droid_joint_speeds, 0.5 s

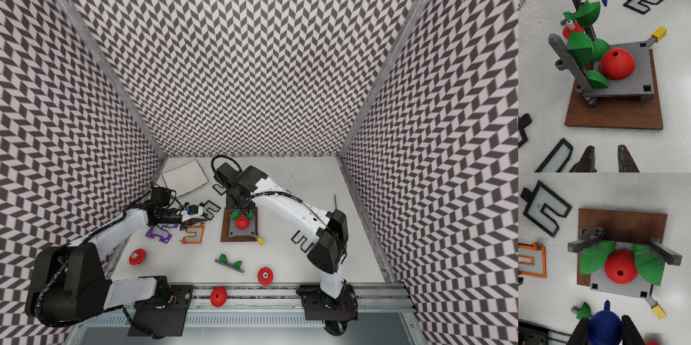R joints 52 112 112 -74 3 47, 270 28 203, 20 20 -96, 10 -98 -18, 24. L joints 2 80 42 -35 55 84, 261 177 133, 20 -82 -53, -97 -10 -20, 17. Camera -45 -55 799, 63 1 -77, 0 -100 -1

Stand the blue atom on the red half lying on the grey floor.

[0.05, 0.02, -0.18, 0.11, 0.08, 0.08, 0.88, 0.18, 0.18, -0.10, 0.02, 0.21, 0.08, 0.81]
